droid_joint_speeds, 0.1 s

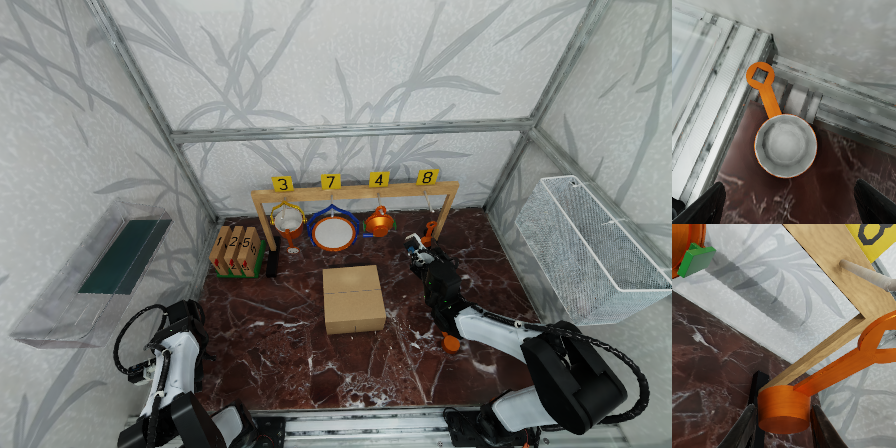R joints 24 88 38 43 32 -38, 429 -211 197, 98 -14 -13, -2 -75 66, 35. L joints 31 70 40 -54 -31 -81, 123 477 74, -19 49 -85, 92 38 1, 90. Camera -54 50 869, 65 1 -76, -2 -100 -3

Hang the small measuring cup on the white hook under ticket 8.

[0.00, -0.03, -0.01, -0.02, -0.01, -0.01, 1.00, 0.00, 0.00, 0.00, 0.00, 0.00, 0.00, 0.01]
